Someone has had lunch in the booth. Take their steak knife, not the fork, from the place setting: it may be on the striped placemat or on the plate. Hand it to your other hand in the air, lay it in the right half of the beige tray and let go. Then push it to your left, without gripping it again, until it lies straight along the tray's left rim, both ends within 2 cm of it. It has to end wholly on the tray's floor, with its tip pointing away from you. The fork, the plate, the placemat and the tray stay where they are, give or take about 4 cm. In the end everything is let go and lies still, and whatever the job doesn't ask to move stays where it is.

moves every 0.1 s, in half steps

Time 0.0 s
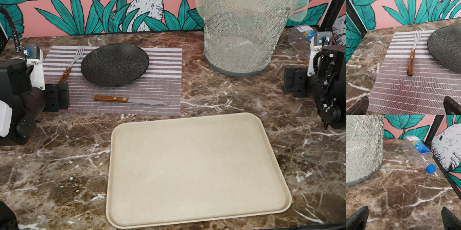C549 R583618389520540590598486484091 L415619380483543589598516511091

L506498502496508504460
L512496503494518506460
L522490507487530511468
L529478514487542515489
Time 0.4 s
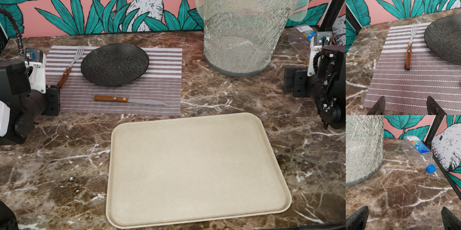C549 R583618389520540590598486484091 L416621379488548587598518503047

L537466522487550517493
L541468521485554517500
L545480515483556517500
L548486509481558517500
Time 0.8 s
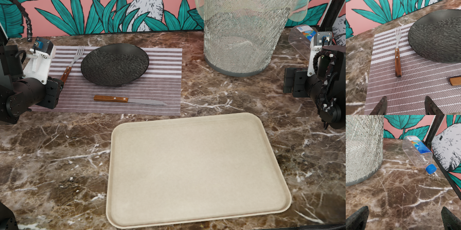C549 R583618389520540590598486484091 L420618382504555584595525480044

L548488507479558519500
L548486509481558519500
L546490507481558517500
L546500503477558517500
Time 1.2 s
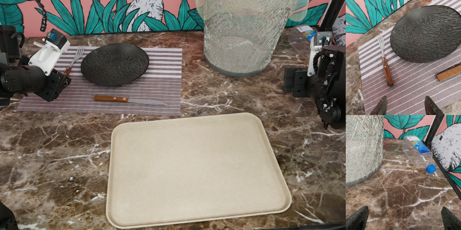C549 R583618389520540590598486484091 L426616384518563576583531454044

L546510499475558516500
L546512497475558516500
L548512495475558514500
L546510495475558514500
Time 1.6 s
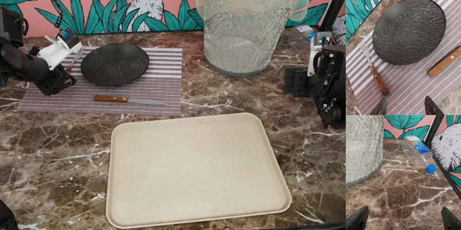C549 R583618389520540590598486484091 L429617386528573562567532433044

L551512493475560512500
L553512489473560512500
L553514485473560512500
L553516483473560512500
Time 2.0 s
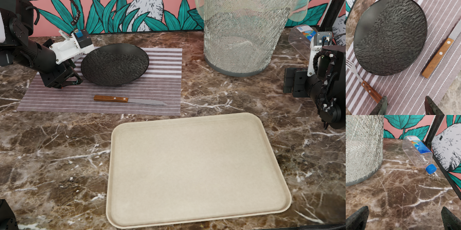C549 R583618389520540590598486484091 L434618389535582546545529415044

L551516481471560512500
L549518479471558512500
L544516477471554510500
L538516472473548508500
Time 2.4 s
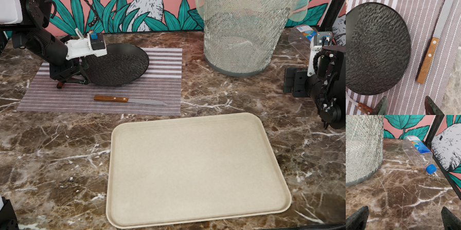C549 R583618389520540590598486484091 L440621391537588528519522404044

L532514472475542509500
L526514472475538509500
L526512474477536509500
L524514475477534509500
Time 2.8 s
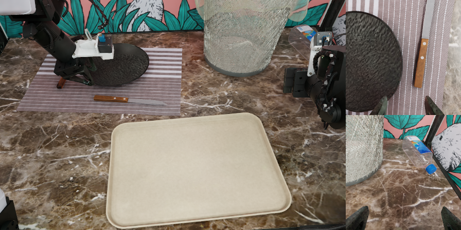C549 R583618389520540590598486484091 L443622391537592516502516401044

L520512473480530507500
L514508473482520505500
L510504473484512501500
L508502474488508499500
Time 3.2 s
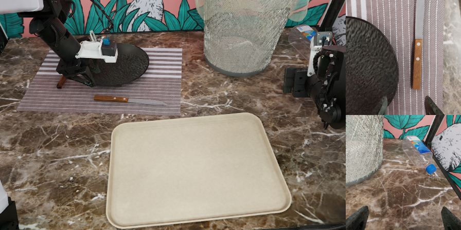C549 R583618389520540590598486484091 L444623390535593509493513401044

L509502481490506499500
L509502483490506499500
L509502485490504499500
L507500488494502498500
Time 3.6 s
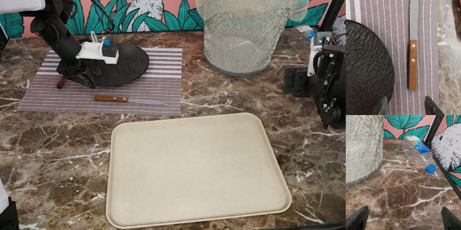C549 R583618389520540590598486484091 L445624389535594505491509401044

L502500492
L502500496
hold
hold
hold
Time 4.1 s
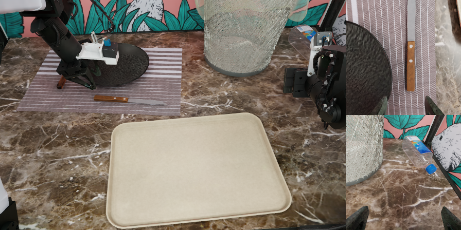C549 R583618389520540590598486484091 L445624388535594504490508401044

L506522494494500504486
L510542493488500507486
L515554491485498511492
L508546493487498511500
